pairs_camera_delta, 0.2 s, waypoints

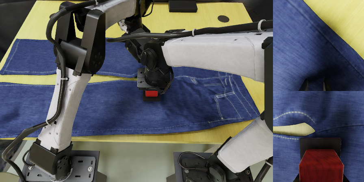R 54 -15 594, 2 29 96, 100 1 -3, 43. L 5 -195 731, 9 31 95, 77 -63 13, 21. Camera 558, 0 -52 -86

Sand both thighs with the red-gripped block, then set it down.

R: position x=-1 y=-1 z=-2 grip=-43 | L: position x=-2 y=+8 z=+7 rotation rx=-1.4 ry=-0.2 rz=+0.1 grip=-1
